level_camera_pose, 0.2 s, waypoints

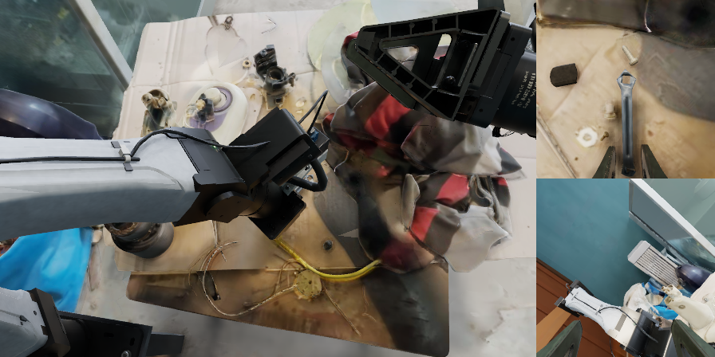R 58 232 208, -94 -14 30, 7 79 61, 80. L -23 544 195, 25 94 23, 68 0 -73, 24. Camera 559, -7 92 40, 100 8 0
R514558302406486530507579561080 L494636299525594523568500427024

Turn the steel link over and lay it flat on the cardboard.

L495638299522595522569501427010
